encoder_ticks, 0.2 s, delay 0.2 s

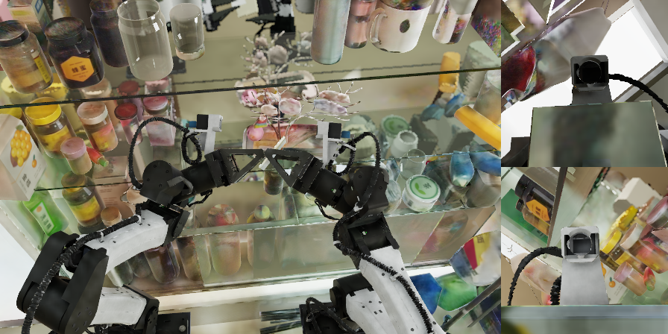R joints 11 30 26 20 -44 67, 202 -71 441, 55 81 19, 56 -18 -81, 93. L joints -32 68 29 65 46 -76, 210 -41 440, 16 -94 31, -60 16 78, 13. Camera -311 6 1058, 62 -4 -78, -7 -100 -1
2176,2393,2343,2273,1552,2805,93,1688,2822,2382,2793,2570,1187,13

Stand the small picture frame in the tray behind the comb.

2172,2398,2346,2280,1542,2807,63,1689,2821,2380,2791,2568,1187,0
